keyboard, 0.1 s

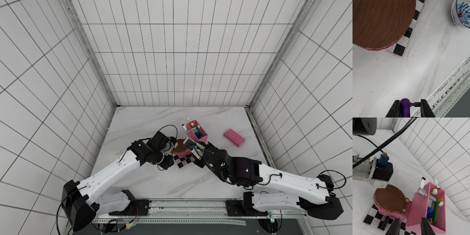R 76 567 317, -47 40 79, 63 -48 61, 26. L -33 711 296, 46 88 14, 75 -30 -60, 24. Camera 882, 0 76 64, 100 0 0

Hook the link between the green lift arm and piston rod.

R> r2 w1 L> a3 r12 w2 k1 q4 l2 x24
